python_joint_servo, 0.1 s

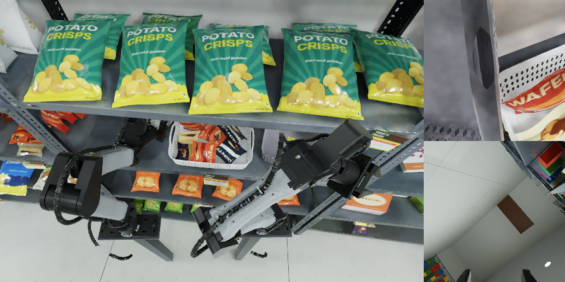R joints -63 41 70 -62 30 -116, 10 -438 358, -11 -87 -47, 64 -43 63, 39. L joints -10 79 28 27 14 12, 375 121 146, 83 -40 -39, -47 -88 -10, 3. Camera -197 -61 865, 55 0 -84, -1 -100 -1
right.servo_j([-1.094, 0.710, 1.216, -1.080, 0.527, -2.027])
right.gripper.move(0.039)
left.servo_j([-0.179, 1.385, 0.491, 0.479, 0.244, 0.215])
left.gripper.move(0.003)

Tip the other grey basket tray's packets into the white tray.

right.gripper.move(0.040)
left.servo_j([-0.063, 1.224, 0.499, 0.200, 0.403, 0.398])
left.gripper.move(0.000)
